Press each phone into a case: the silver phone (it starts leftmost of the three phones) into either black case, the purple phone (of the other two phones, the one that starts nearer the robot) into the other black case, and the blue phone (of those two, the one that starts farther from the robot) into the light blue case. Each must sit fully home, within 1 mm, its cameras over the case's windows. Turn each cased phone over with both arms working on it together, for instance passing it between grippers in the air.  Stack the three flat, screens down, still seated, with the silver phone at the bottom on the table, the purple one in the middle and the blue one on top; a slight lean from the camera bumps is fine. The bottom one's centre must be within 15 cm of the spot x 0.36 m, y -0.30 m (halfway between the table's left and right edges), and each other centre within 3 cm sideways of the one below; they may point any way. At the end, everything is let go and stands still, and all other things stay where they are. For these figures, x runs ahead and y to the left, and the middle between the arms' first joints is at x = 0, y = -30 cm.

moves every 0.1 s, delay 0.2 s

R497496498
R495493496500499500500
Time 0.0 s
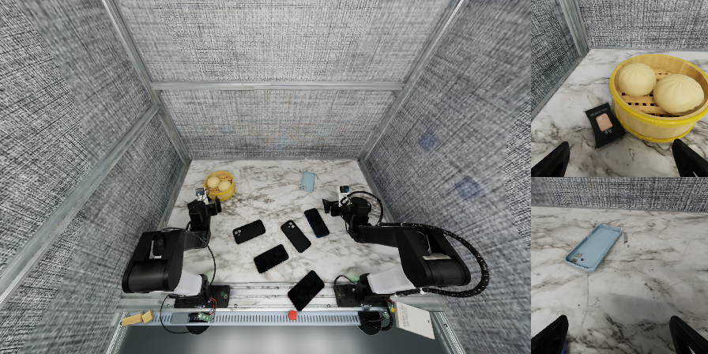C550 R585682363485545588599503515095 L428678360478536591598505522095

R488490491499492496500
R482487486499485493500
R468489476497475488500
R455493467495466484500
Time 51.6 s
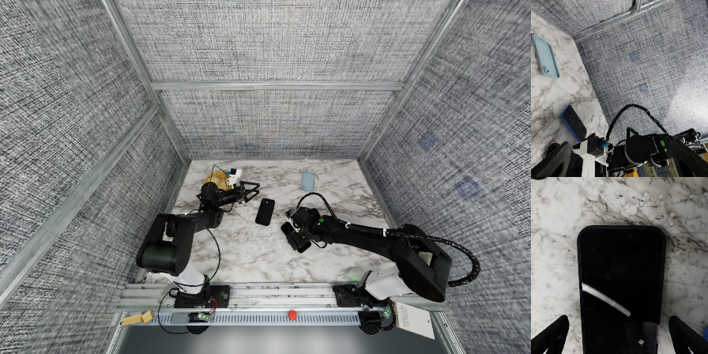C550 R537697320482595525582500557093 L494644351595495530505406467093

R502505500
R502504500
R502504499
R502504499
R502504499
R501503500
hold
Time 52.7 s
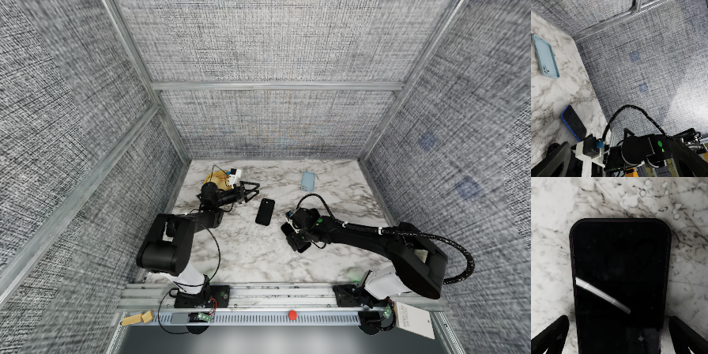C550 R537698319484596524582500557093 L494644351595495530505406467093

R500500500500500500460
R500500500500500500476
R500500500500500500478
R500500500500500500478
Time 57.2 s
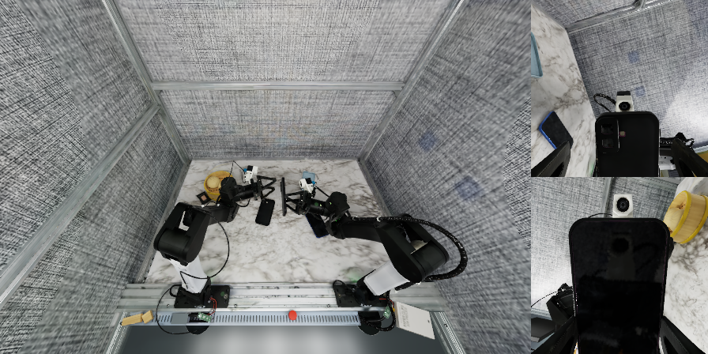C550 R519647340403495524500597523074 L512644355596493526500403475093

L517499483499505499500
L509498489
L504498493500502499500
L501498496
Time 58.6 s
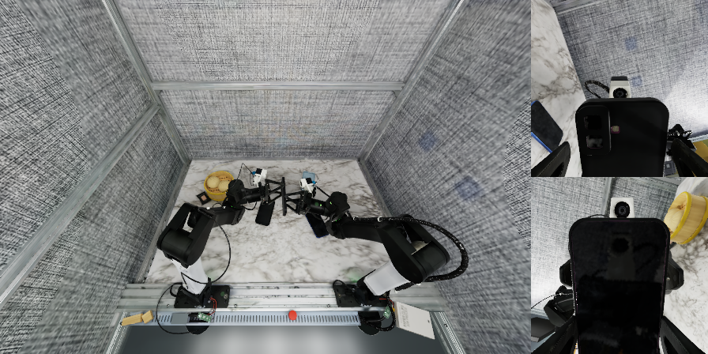C550 R519646340403495524500597523074 L519644349598493519497403477093

hold
hold
hold
hold
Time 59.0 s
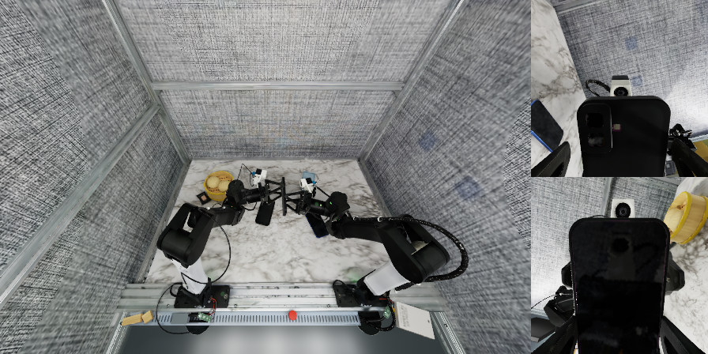C550 R519646340403495524500597523074 L519644349598493519497403477093

L500499500500500500460
L500499500500500500460
L500500500499500500476
L500500500499500501478
L500500500499500501478
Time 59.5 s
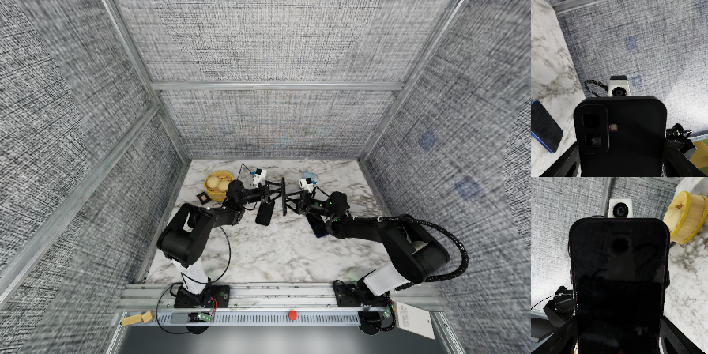C550 R519646340403495524501597523074 L519644349598493519497403477074

L500501500499500501478
hold
hold
R500499500501500500521
R500499500501500500521
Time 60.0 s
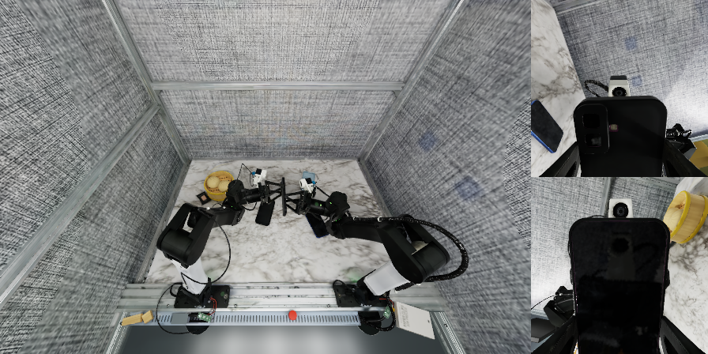C550 R519646340403495524501597523074 L519644349598493519497403477074

R500500500501500500517
R499503501 L500495500503499499490
R499504501 L500495500503499498490
R499503501 L500495500503499498490
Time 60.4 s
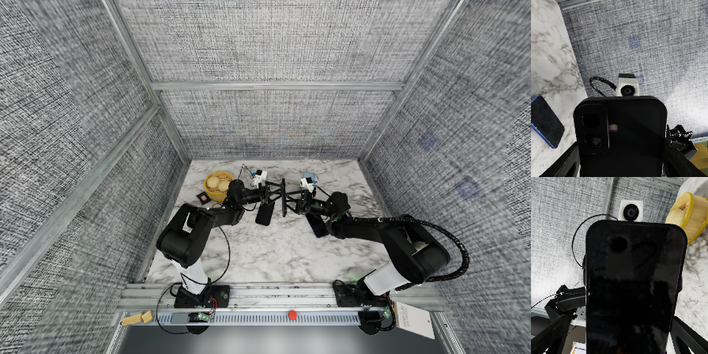C550 R519645339403494524500597525093 L519645349598495518499402480074

R505503502 L494496500503500499490
R510504502 L489497500503500499490
R523507509498501499500 L481502501501497501490
R533511513498501499500 L473507503500493504490
R541521525496511492500 L472512505499488511490
R542531534494520486500 L476516507498484518490
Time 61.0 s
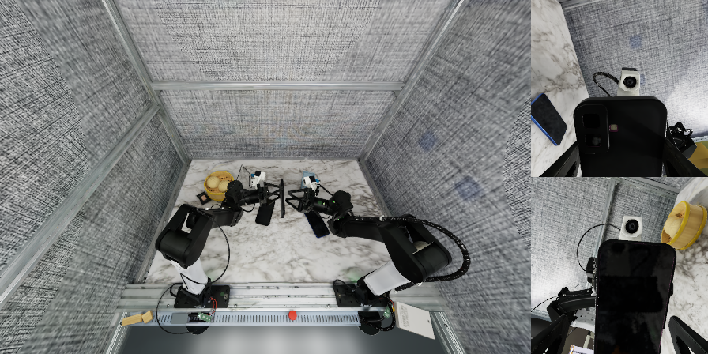C550 R528644345405493530502596528093 L514648348598498521502402481074

R539543544491526478500 L481525509496483526490
R540548555491530474500 L482537512494482531490
R540554564489530469500 L483551513492484538490
R541561568488530466500 L484554514492486543490
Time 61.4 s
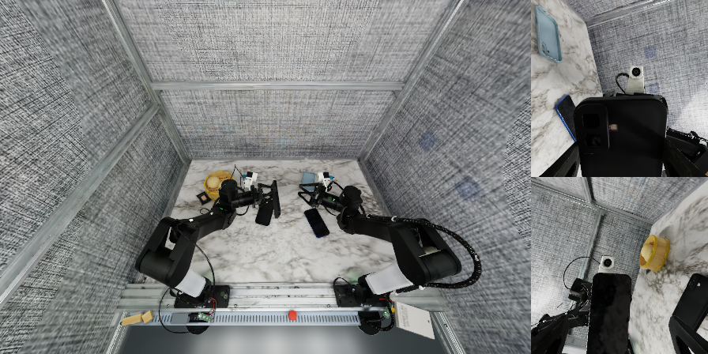C550 R539649357413505550520594526093 L509650349593515534521404483074

R539570567485528462500 L487551510494492547490
R539577564482526460500 L487548507495496548490
R538576557481523457500 L486550506494501549490
R537572552480520456500 L484557504492504550490
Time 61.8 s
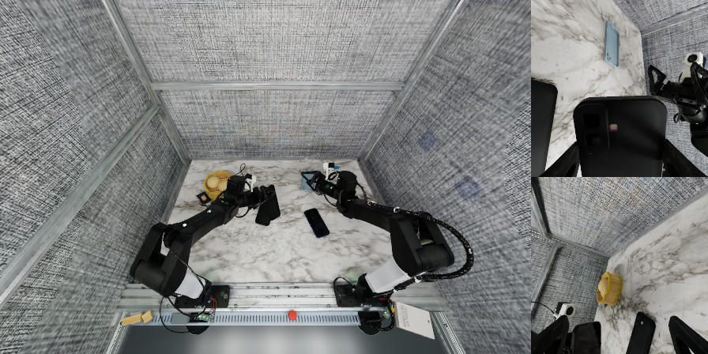C550 R550660384441534573558581510093 L506663354572555543564423492074

R534567542479517455500 L483558500490508551490
R531566534478515454500 L483553497490510550490
R524561520476511456500 L484545496490513546490
R521558511475509458500 L483540495490514543490
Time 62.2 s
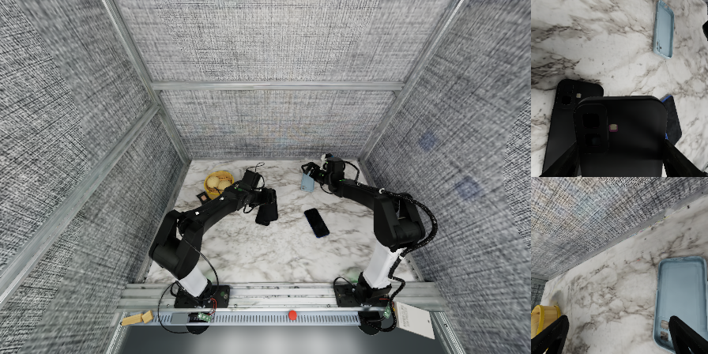C550 R559670402471556577583555492093 L505676356546582535589454491074

R519551499476507463500 L482535493490513538490
R517545492477505468500 L481531491490511533490
R514541485480504476500 L482526490491508524490
R511536484484503483500 L484522491493504517490
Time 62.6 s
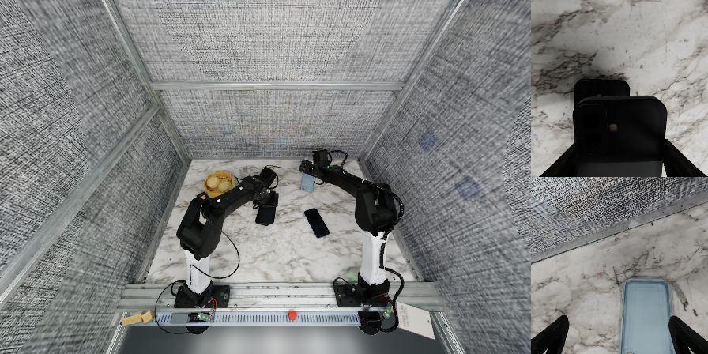C550 R563679410501572569596519480093 L504686356518595524597488479074

R508532483487502489500 L486516492495502512490
R505527485489501493500 L490511494496501508490
R501522488491501496500 L493510495496500507490
R499520489492501497500 L494510495496500506490
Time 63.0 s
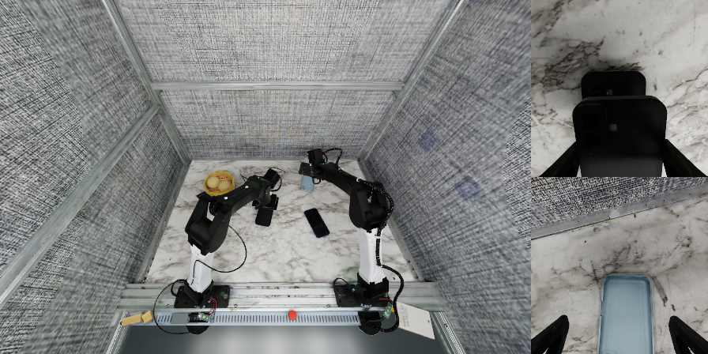C550 R565683409509576565597508478093 L502688356511597522597494476074

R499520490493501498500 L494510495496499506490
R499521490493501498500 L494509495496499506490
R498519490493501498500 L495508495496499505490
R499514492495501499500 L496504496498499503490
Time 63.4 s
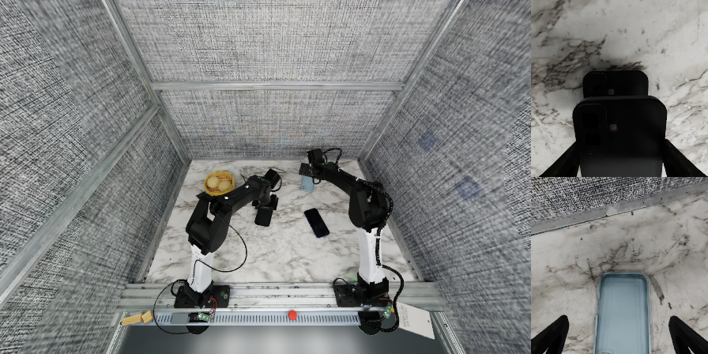C550 R565685408510578562597505478093 L502690355508598520597497476074

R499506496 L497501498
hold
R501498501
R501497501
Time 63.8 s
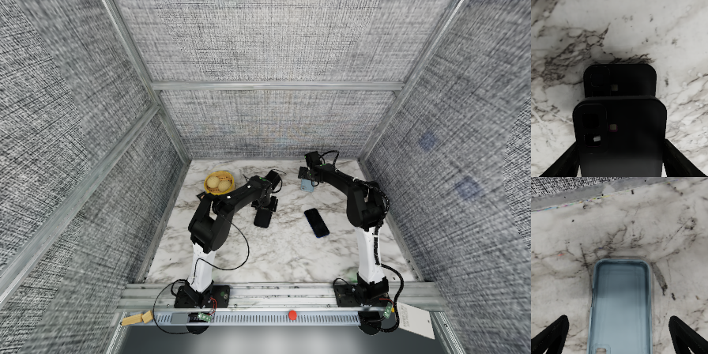C550 R565688406511580559597503477093 L501691354506598519597499476074

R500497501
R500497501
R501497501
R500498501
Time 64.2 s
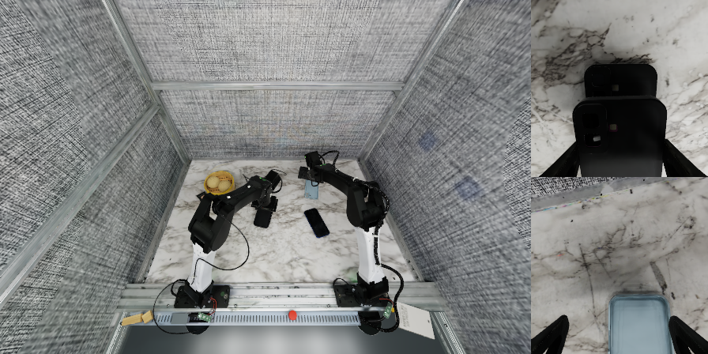C550 R565688406511580559597503477093 L501691354506598519597499476074

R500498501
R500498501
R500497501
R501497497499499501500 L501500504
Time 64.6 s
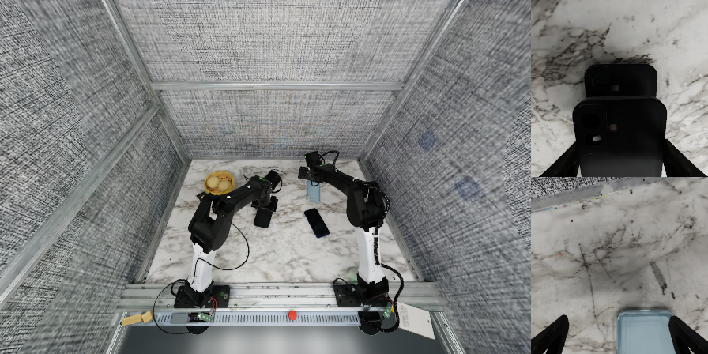C550 R565688406511580559597503477093 L501691354506598519597499476074

R502497493497499501500 L503500507501501499490
R504497478494498502500 L505502516
R505495463491497503500 L508503525502501498490
R506494453490496504500 L509506525502501498490
R507491452490496504500 L505508518502502499490
R505494464492497504500 L501507511
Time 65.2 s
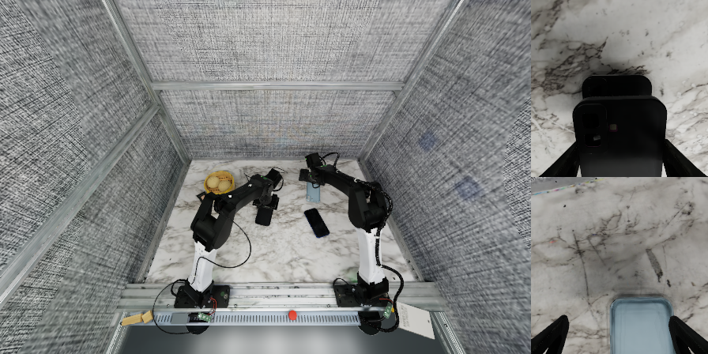C550 R566689398511584553597502478093 L504691359507597521597498476074

R504501473492497504500 L501504509
R502508482493497503500 L501503509
R501512485493498502500 L500503509
R501517486492498501500 L500504508
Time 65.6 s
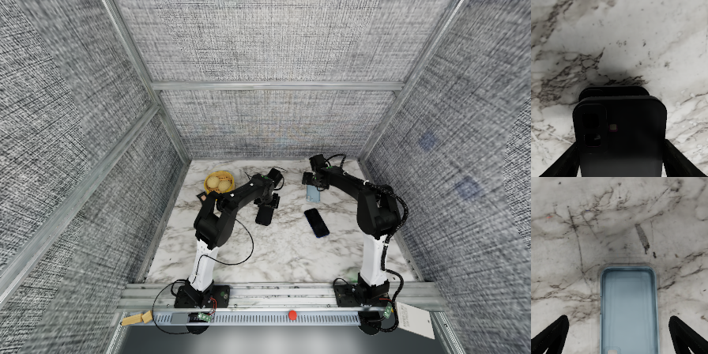C550 R567687391508587549598503478093 L504692359508597521597498475074

R501524486491498501500 L500504508
R501530486490498500500 L500503507
R502535486489498500500 L501501505
R502534486490498500500 L502498503
